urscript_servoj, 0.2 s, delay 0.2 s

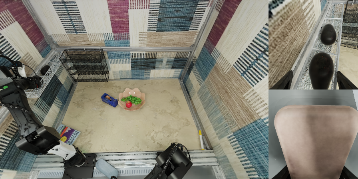R joints 124 107 65 -49 0 67, -175 -43 19, 0 -2 -100, 83 -55 1, 68. L joints 40 90 113 -52 14 20, 358 555 419, 78 37 -50, 32 -93 -20, 77. Camera -123 -60 895, 64 0 -77, -2 -100 -1
servoj([2.1678, 1.8742, 1.1279, -0.8479, 0.0036, 1.1750]) # right
rq_move(67) # right
servoj([0.6976, 1.5789, 1.9707, -0.9141, 0.2361, 0.3510]) # left
rq_move(42) # left

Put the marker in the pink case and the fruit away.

servoj([2.1672, 1.8690, 1.1029, -0.8211, 0.0089, 1.1578]) # right
rq_move(86) # right
servoj([0.7151, 1.5879, 2.1777, -1.1276, 0.2504, 0.3627]) # left
rq_move(38) # left
